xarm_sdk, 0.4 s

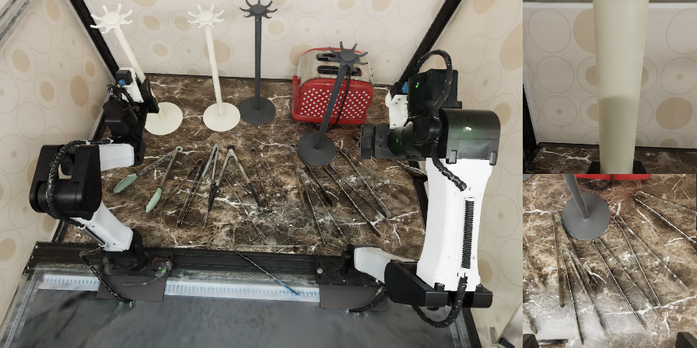R 212 -303 340, 49 1 -87, 2 -100 0, 91. L 477 325 235, 100 4 7, 4 -100 1, 19. Camera -158 -40 862, 48 0 -88, 4 -100 2
right.set_servo_cartesian([211.8, -302.9, 339.9, -179.9, -29.6, 0.9])
right.set_gripper_position(850)
left.set_servo_cartesian([476.8, 325.2, 235.1, 4.3, -86.1, 177.9])
left.set_gripper_position(177)

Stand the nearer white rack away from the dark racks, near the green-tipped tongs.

right.set_servo_cartesian([211.7, -302.9, 339.8, -179.9, -29.6, 0.9])
left.set_servo_cartesian([475.1, 327.3, 195.0, -172.2, -89.1, -5.1])
left.set_gripper_position(0)
